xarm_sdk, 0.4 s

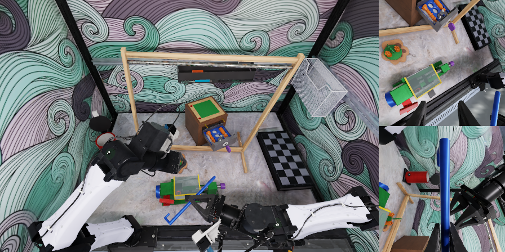R 52 56 324, 41 91 -4, 2 3 100, 9. L 174 104 341, 36 -53 -77, -38 -84 40, 39. Camera -128 68 888, 65 0 -76, -1 -100 0
right.set_servo_cartesian([52.0, 56.1, 323.6, 92.3, -0.5, 155.7])
right.set_gripper_position(84)
left.set_servo_cartesian([173.8, 103.9, 341.5, 152.8, -30.0, -10.0])
left.set_gripper_position(359)

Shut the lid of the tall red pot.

right.set_servo_cartesian([78.5, 52.8, 345.7, 83.3, -7.6, 151.5])
right.set_gripper_position(0)
left.set_servo_cartesian([238.2, 146.7, 335.1, 161.5, -36.4, -4.0])
left.set_gripper_position(362)
